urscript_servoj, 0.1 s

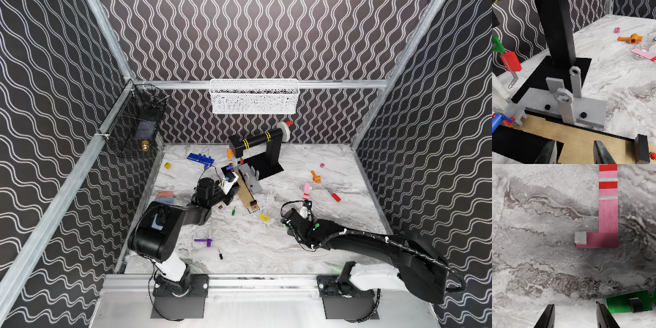R joints 52 75 34 -29 28 62, 218 -153 62, 56 -4 -83, -23 -97 -11, 34. L joints -17 94 32 41 26 17, 378 110 123, 67 -66 -33, -73 -68 -12, 31. Camera -125 62 900, 63 0 -78, 0 -100 0
servoj([0.9104, 1.3016, 0.5952, -0.5046, 0.4910, 1.0887]) # right
rq_move(162) # right
servoj([-0.3000, 1.6443, 0.5645, 0.7145, 0.4590, 0.2949]) # left
rq_move(169) # left

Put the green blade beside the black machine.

servoj([0.8488, 1.1630, 0.5287, -0.5968, 0.4164, 0.8739]) # right
servoj([-0.4849, 1.5469, 0.4933, 0.6422, 0.0971, 0.2774]) # left
